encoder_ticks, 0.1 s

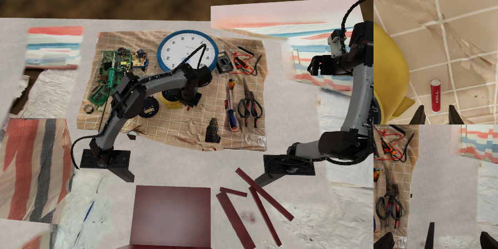R joints -13 77 98 -83 -6 -12, 278 -444 304, 47 1 -88, 1 -100 0, 93. L joints -54 131 108 -66 0 -31, 262 41 34, 1 -1 -100, -39 -92 0, 27. Camera -256 22 1000, 40 2 -92, 4 -100 -1
1904,2923,3158,1103,1975,1916,93,1436,3540,3278,1293,2048,1695,27

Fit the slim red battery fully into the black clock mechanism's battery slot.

1904,2923,3158,1103,1975,1916,93,1435,3551,3247,1328,2048,1689,28
